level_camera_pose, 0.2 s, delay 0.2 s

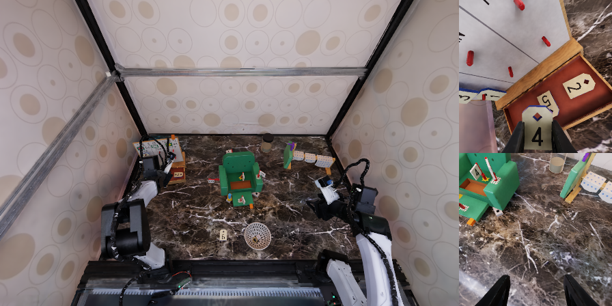R 342 707 347, -34 67 66, 88 -1 47, 55. L -317 785 528, -13 70 70, 84 46 -30, 29. Camera 884, 0 77 64, 100 -1 0
R586677337466567566588499547055 L421696382487570570584546470029

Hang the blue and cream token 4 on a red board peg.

L426682390482532593595531507000
